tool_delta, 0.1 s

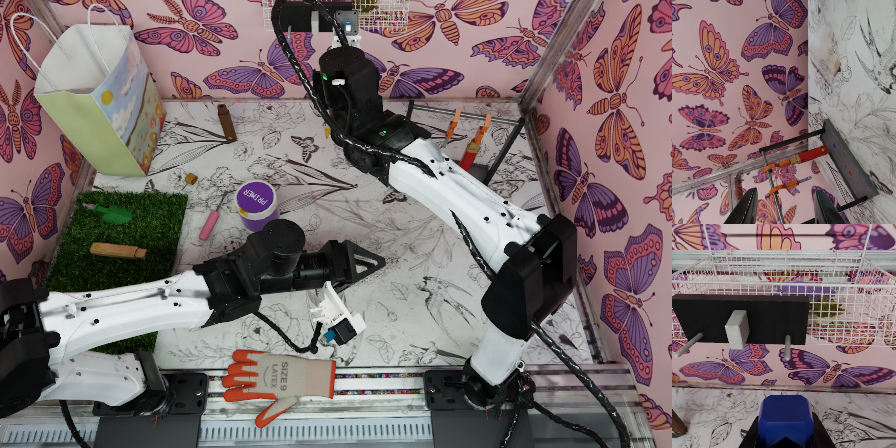R 19 482 570, -5 20 98, 100 -1 5, 26. L 71 624 261, 93 30 22, -32 94 9, 34. Camera 849, 1 88 48, 100 -2 0

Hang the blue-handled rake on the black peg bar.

R505499517498505502474 L500500500500500500501
